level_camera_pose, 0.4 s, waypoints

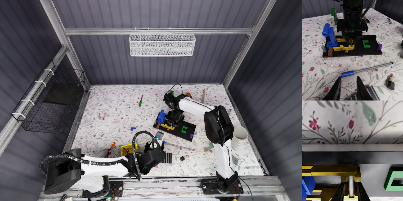R 147 838 481, 0 100 0, 92 0 -40, 24. L 52 741 316, 43 44 79, 88 -2 -47, 25. Camera 872, 0 78 63, 100 0 0
R537709370500600500592500460024 L513685329543544579588498453025

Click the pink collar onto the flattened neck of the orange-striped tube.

R539700375500600507596502471024 L500690328527567569596487476025
